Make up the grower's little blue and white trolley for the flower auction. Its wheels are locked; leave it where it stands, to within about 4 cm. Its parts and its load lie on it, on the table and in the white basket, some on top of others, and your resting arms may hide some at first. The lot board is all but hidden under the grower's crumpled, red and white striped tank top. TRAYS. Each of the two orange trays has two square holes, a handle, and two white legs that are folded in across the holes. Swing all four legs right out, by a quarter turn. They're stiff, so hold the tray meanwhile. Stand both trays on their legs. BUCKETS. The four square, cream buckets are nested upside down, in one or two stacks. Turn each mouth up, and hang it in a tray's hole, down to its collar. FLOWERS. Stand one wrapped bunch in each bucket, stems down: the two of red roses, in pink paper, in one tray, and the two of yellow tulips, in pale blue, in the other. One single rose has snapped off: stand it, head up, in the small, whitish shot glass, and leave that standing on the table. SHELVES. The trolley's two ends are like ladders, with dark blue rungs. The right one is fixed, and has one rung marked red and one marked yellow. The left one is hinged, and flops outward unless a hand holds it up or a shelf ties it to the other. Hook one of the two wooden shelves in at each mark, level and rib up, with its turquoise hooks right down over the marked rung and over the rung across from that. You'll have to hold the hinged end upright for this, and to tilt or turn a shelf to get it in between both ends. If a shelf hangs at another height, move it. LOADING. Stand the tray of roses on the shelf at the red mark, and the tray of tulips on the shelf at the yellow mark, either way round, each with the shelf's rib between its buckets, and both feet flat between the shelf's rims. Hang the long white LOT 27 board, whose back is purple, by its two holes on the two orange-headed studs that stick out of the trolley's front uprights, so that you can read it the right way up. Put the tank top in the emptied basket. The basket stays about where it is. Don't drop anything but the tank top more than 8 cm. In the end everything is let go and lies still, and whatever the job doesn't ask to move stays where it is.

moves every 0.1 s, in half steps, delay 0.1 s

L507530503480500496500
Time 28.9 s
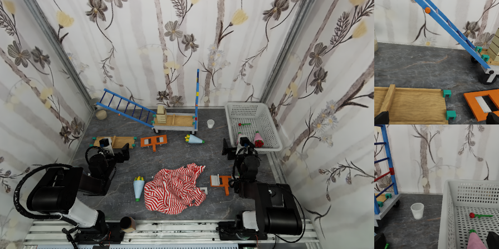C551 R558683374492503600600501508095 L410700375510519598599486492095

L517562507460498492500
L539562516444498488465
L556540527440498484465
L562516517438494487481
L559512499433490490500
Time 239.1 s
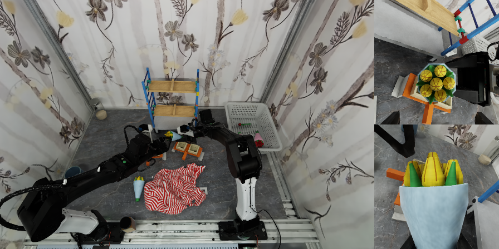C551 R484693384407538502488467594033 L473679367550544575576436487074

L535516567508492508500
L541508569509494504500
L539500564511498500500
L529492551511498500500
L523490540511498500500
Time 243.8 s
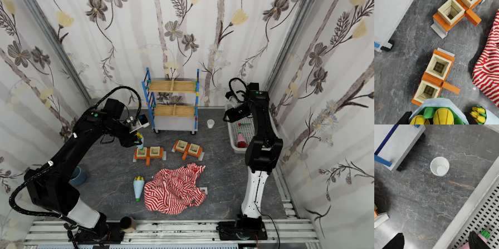C551 R558682408466588533586515548059 L441674366543588520540502408050

R666500506474612479500 L482556523498592488490
R618546475469584487500 L494558493496562488490
R574586457461560495500 L503554482495536491490
R525622441458534502500 L509532467490518494490
R501614451471518503500 L512518462487510495490
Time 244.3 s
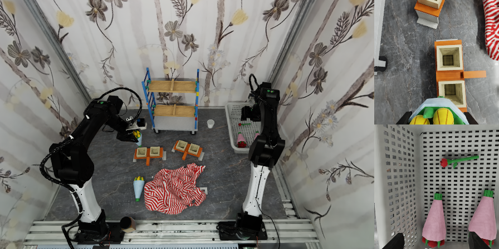C551 R583691406493597522599509494059 L435686376549587503500503400050

R491574470487508501500 L511504463487506495490
R492526492501504498500 L511504463485504494490
R496478514515502495500 L511504463483502495490
R496464514515502495500 L512504462483500495490
R497460507512502496500 L512504462483500495490
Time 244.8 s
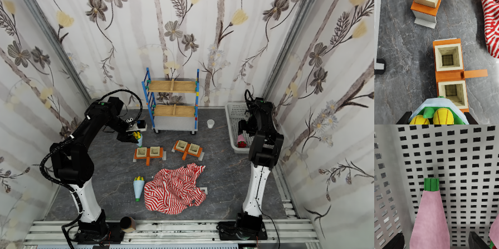C551 R582711399491599507599510488059 L435687376549587503497505400050

R497460503510502496500 L509504463483500495490
R497462501510500498500 L507502466484500496490
R496462500508500497500 L507498473488500497490
R497466501508500497500 L506498481492500499490
R497478501 L503496488
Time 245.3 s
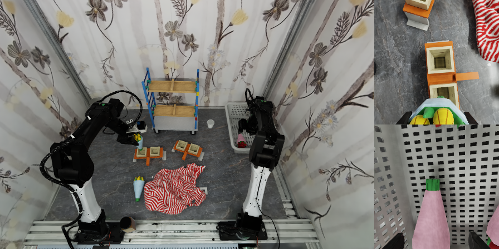C551 R582708399492599510599510488059 L436688373551586498497499400050

R498494499 L502494494
R502506496 L501496498
R502510496 L500496500
R501508498 L501496503
R501508498 L499496502
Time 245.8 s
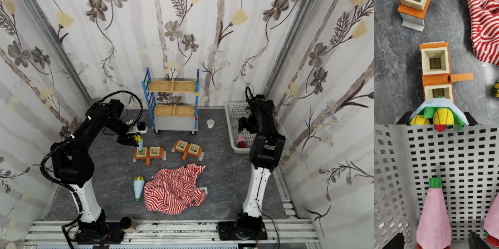C551 R581705400493599512599509488059 L436688371551586496497497400050

R501508498 L499496502
R501506498 L499496502
R500506500
R500504500
R502504501
R502504501
R501504503
R501504503
R501504503
R501504503
R501504503
R501504503
R501504503 L500504504506500496490
L501504507509500493490
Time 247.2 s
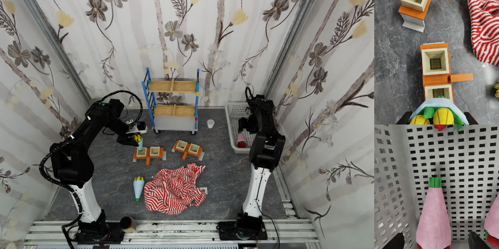C551 R581705399493599512599509488059 L436687371551586496497498400050

L500512506510500491490
L497514507513500490490
R499496502 L499526508510500491490
L497534512509500495490
L498540516509500495490
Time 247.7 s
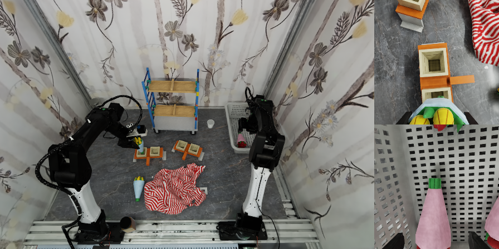C551 R581706400492599511599509488059 L436691370553585498497500400050

L498546514508500497490
L498548510504500495490
L497546507
L497532507502500496490
L496524505
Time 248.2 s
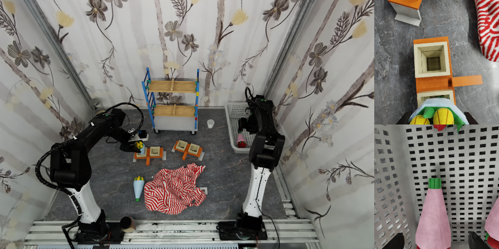C551 R581706400492599511599509488059 L436700370554584499496501400050

L495512507
L496512505
L497510503
L497510503
L497510503
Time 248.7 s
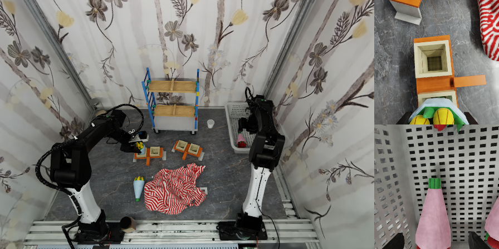C551 R581706400492599511599509488059 L436701370554584500497502400050

L497510503
L497508501
L500510500
L501510498
L501510498
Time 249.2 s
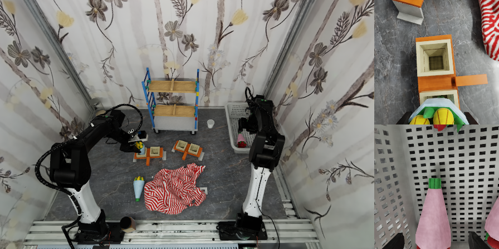C551 R581706400492599511599509488059 L436701370555584501497503400050

L501508498
L500502500
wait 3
L500498500
hold
L498496495497500501514
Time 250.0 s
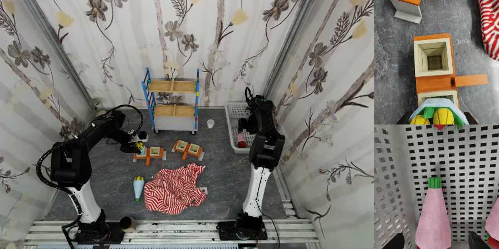C551 R581706399492599511599509488059 L436702370555584500497502400050

L496494490495502502514
L483474484491502501511
L470454479491502501500
L455422483494500500500
L449400483
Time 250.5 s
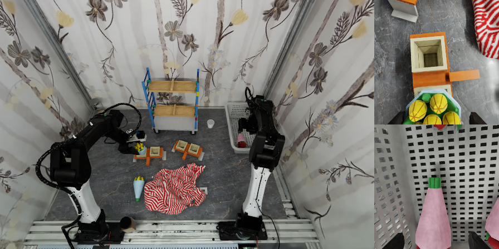C551 R581706399492599511599509488059 L433699369555584497496499400063

L457394489498502499500
L468400493502502501500
L484438491500502500500
L494472493497502501500
L498496490
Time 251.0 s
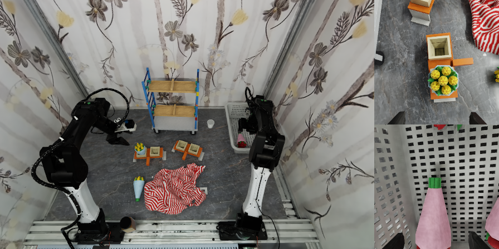C551 R581706399492599511599509488059 L426682371555584501497504400063

L498498495
L498494499
L498492499
L498492499
L498494499
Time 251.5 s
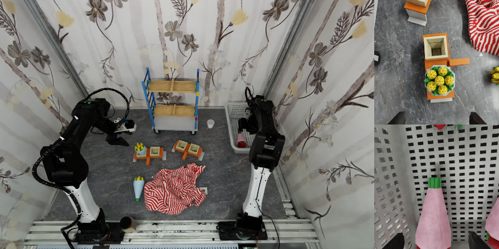C551 R581706399492599511599509488059 L426682371555583500497502400063

hold
hold
hold
hold
hold
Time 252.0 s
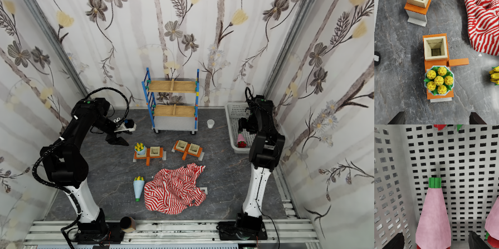C551 R581706399492599511599509488059 L426681370555583499497501400063

R500514511503502499500
R499528523507504499500
R496554526507506499500
R490570528507506499500
R487574525503504499500
R490568524
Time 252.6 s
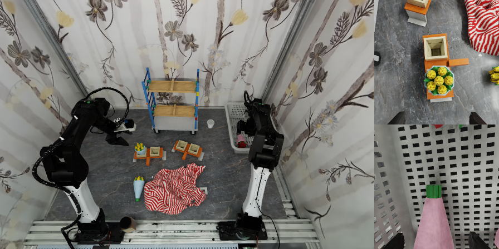C551 R581713400493599512598509485059 L426681370555583499497501400063

R495556517500500500500
R498558506
R499548502493500501500
R497546501493500501500
R497542501493500501500
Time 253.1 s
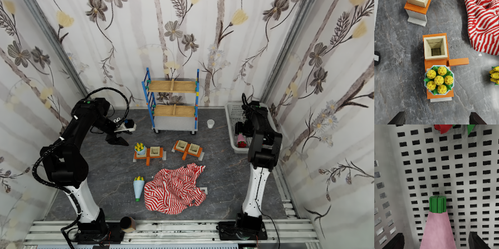C551 R580717402493599515598509485059 L426681370555584499497501400063

R497542501493500501500
R497542501493500501500
R498542499491500501500
R498538499493500501500
R498524499
R498504504
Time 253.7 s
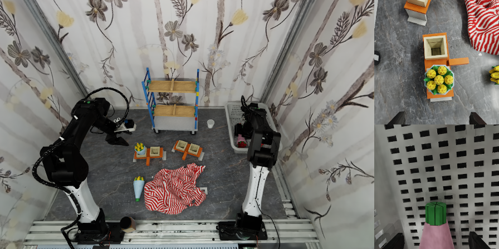C551 R579722402492599511598509484059 L426681370555584499497501400063

R500496504
R500496504
R500496504
R500496504
R500496504
R499496502
hold
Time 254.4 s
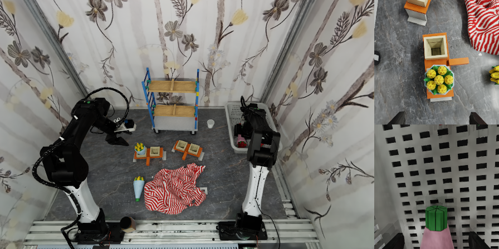C551 R579723402492599512598509484059 L426681370555584499497501400063

R500496500
hold
hold
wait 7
L524498521506494500500
L546496541514486502500
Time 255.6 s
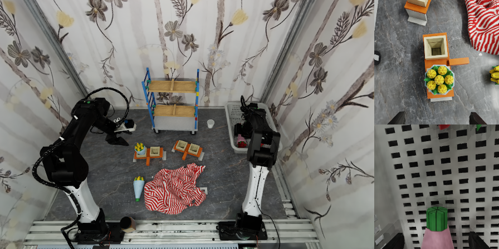C551 R579722403493599512598509484059 L426681371555584500497502400063

R501500498500500500464 L593486552520478500532
R501500498498500499464 L635478551521474496532
R500498494498500499481 L660460536520470489517
R498496490496500500489 L665442530521466481500
R498474484493500501489 L662426515519462471500
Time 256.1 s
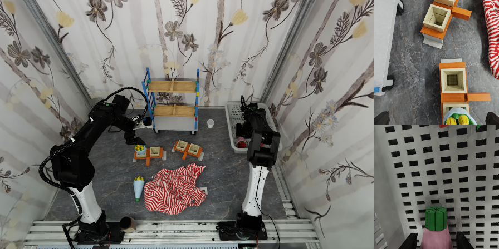C551 R579722402492599512598509484035 L448682377554583510503510401095

R496452479491500501489 L662418506517462464500
R499414491496500500490 L657414492512466460500
R500390500500500500490 L653408481511470457500
R504370517512500498490 L635426482508474460500
R507372525517500496490 L618442486506478466500
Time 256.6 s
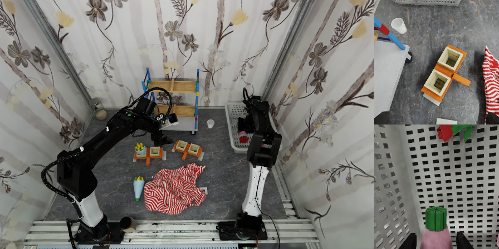C551 R580706404493599515598509485035 L481673373565573521518512402095

R496390520517504501490 L585472503504482476500
R489404517519506506490 L559496514504486484500
R445444507508520527490 L534506518502490490500
R403476505500530548490 L519512517500492494500
R365508496484538565490 L512508512502494494500
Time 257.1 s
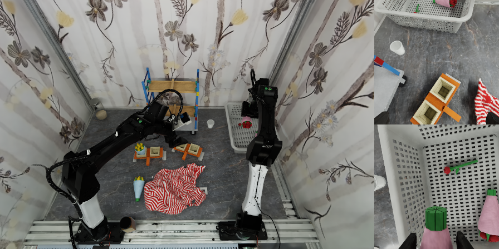C551 R578681410493594532597514481035 L494671371570567525525510404095

R344526485473544575490 L510498506504496495500
R343518467464550576490 L510496506504498495500
R345506455460554576490 L510496506504498495500
R352476450459556572490 L510496506504498495500
R354458444458556569490 L509496504504498495500
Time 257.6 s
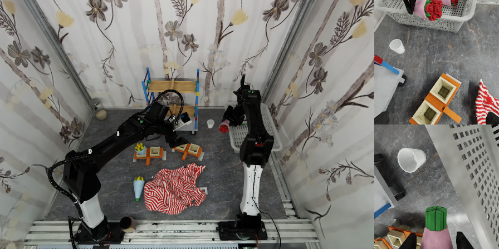C551 R549692404462592514576539449035 L495671371570567526526509404095

R351458441451556571490 L507498503
R349468435442556571490 L504498500
R344488422429556572490 L502496501
R341500414418556572490
R383498428435542553490
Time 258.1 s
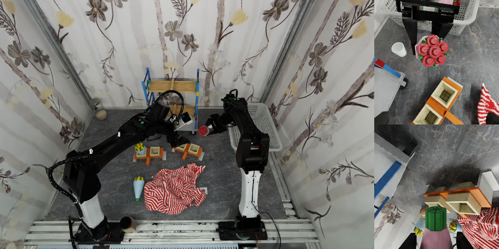C551 R521693389434575499538533413035 L496671372571565527527510404095

R424488449455528535490
R465472481482518523490
R488466493494512515490
R495468496500506511490
R495470496502504510490
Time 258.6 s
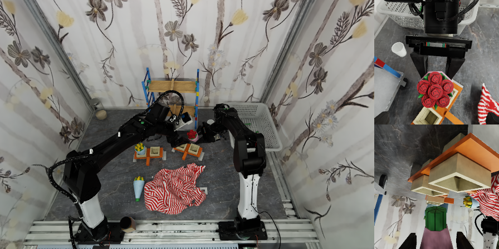C551 R508696380423564492521513403035 L496672372571565527527510404095

R496474494502502510490
R496474494502502510490
R498476495503500508490
R500486496502500505490
R501496498
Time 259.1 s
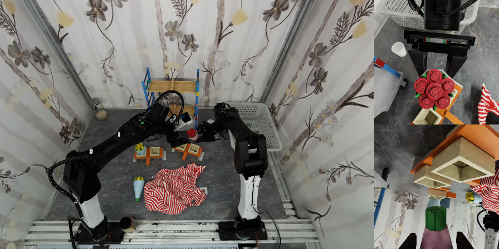C551 R508692380421561494519515403035 L496672372571565527527510404095

R503504499
R503504499
R502504501
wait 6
L510504506503500499500
L522512515
L538528524
L553544533
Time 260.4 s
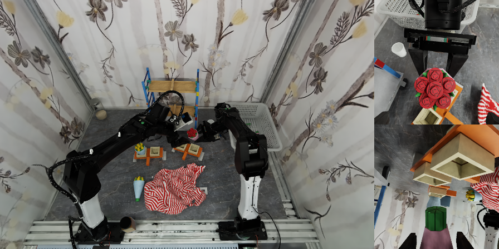C551 R508692380420560494518515403035 L496672372571565527527511404095

L558552537
L556546538
L541522532504498495500
L532502528507498494500
L524490525507498494500
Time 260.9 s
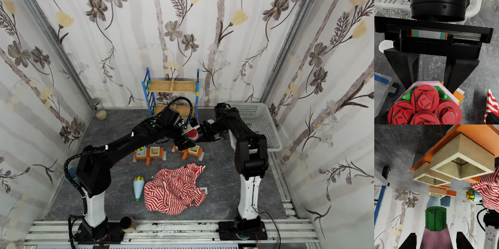C551 R508692380420560494518515403035 L503682374570567525525509404095

L521490522504498495500
L518494518
L516500518
L515504517
L515504517
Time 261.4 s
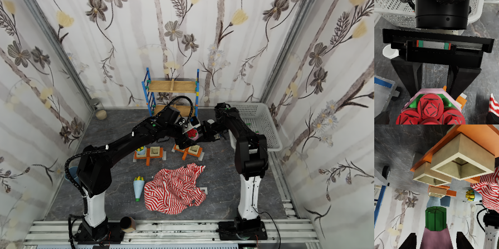C551 R508692380420560494519515403035 L504681375571566526526511404095

L512504514
L506500507
L505496504
L503492503
L501494503
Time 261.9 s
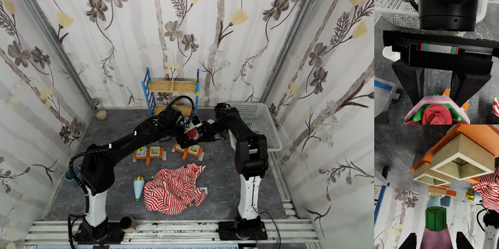C551 R508692380420560494519515403035 L506682377570566526526510404095

hold
hold
hold
L498502499500500500460
L498502499500500500460
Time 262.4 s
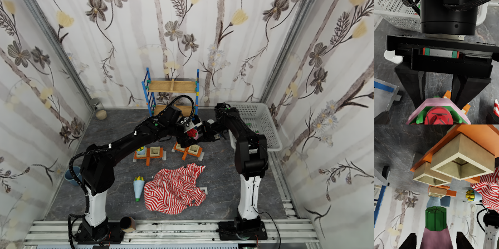C551 R508692380420560494519515403035 L506681377571565527527511404086

L498502499500500500462
L498502499500500500482
L498502499500500500489
L498502499500500500489
L498504499500500500489
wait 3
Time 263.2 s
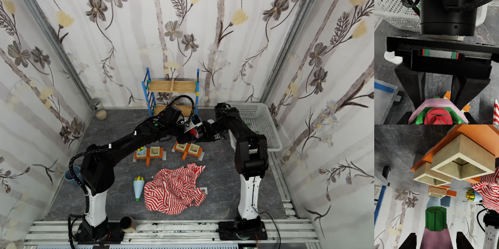C551 R508692380421560494519515403035 L506681377571565527526511404049

L498502499
hold
L496502498
hold
hold
hold
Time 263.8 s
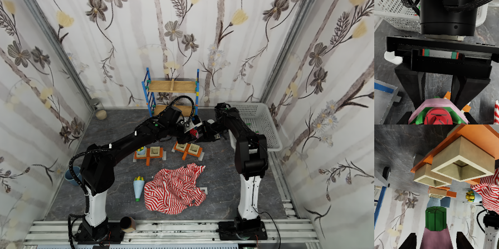C551 R508692380421561494519515403035 L507681377571565527527511404049

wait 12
R499498497
hold
R503496493496500500518
R506496490494498500518
R525480487494498500514 L497504497498498504490
R544470488 L497496501499498502490
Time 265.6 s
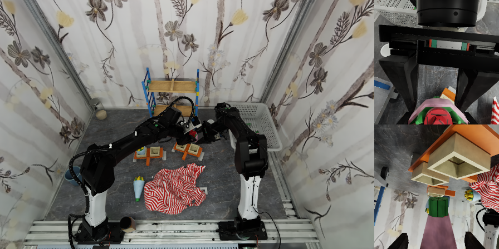C551 R508691379421561493519513403052 L506683376570567525526509404049

R573458496512492496500 L497504501492490510490
R589450500529488493500 L496512500482482518490
R594448493559476483500 L500514500473470530490
R592452482582466474500 L508522501465462537490
R589448463598460463500 L512538496465460537490
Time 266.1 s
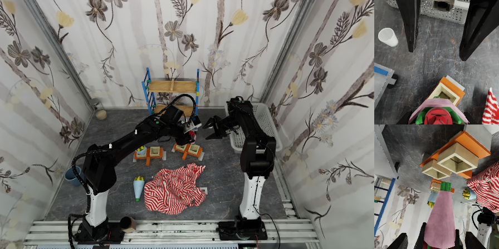C551 R522683381422563499522526406052 L504682375561575525533504406049

R587442456605456457500 L506550492465460537490
R587450458601456451500 L500546494476468527490
R586464464595458448500 L506530502488478514490
R566484471570468456500 L504520506493486506490
R548494479551476465500 L510512513497490501490
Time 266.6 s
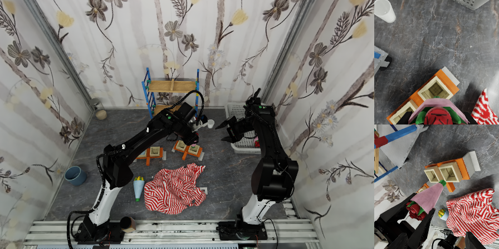C551 R538671371434573521549562438052 L507685374544587522547499412049

R528502494534484475500 L515510515501492498490
R519508501522490483500 L514514512
R517510507514494486500 L514516512
R515506506513498490500 L515516511
R513506505511498489500 L515516511
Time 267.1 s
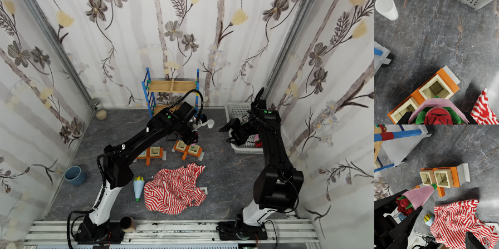C551 R541670368439575526559565452052 L507684374543587523549498413049

R513506505510500491500 L515514511
R511502505509500493500 L513510510
R507498503507500494500 L510500508
R503496503505500498500 L506488507
L505486504
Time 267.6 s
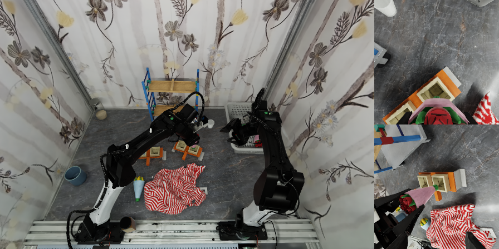C551 R543671369442576529561565455052 L508688375542588523551498414049

L503490503
hold
hold
hold
hold
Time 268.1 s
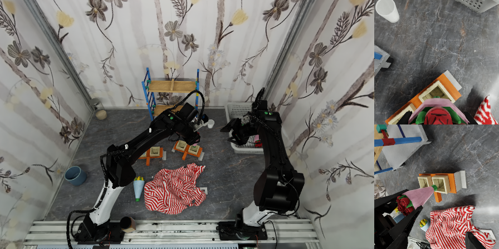C551 R543671369442576529562565455052 L509686376544587524551499414049

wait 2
L501500503503502499490
L504498506505500498490
L505504509510500498490
L504510506510500496490
L500522500508502497490
L499510497508502497490
L502494501512502492490
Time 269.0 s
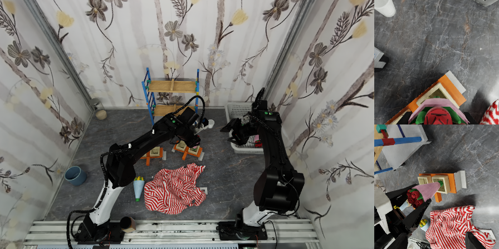C551 R543671369442576529562565455052 L509695376542587524551499414049

L505488504513502490490
L502500501512502492490
L503510499509502493490
L500512496507502494490
L498504495506502496490
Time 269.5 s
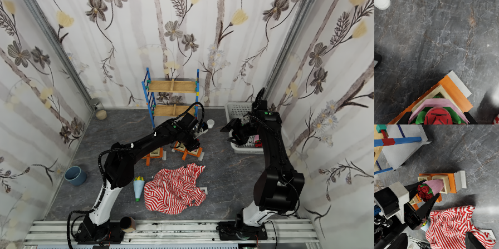C551 R543671369442576529562565455052 L509702376543587525551500414049

L499486497506502496490
L496488494
L496488494
L496488494
L495488491
